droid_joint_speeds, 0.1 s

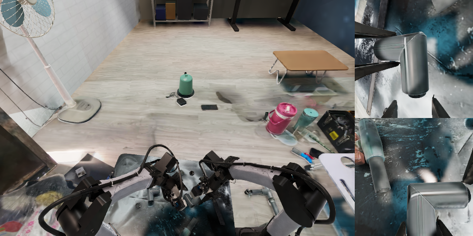R joints 37 97 52 -39 -44 -79, 157 -42 52, -36 61 -71, 87 50 -2, 29. L joints -42 91 50 -27 31 110, 189 25 61, -10 -60 -80, -41 75 -51, 34. Camera -84 55 848, 68 -2 -73, -3 -100 0

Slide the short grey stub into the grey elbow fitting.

[0.00, 0.00, 0.00, 0.00, 0.00, 0.00, 1.00, 0.25, -0.44, -0.21, -0.12, -0.02, -0.45, 0.63]
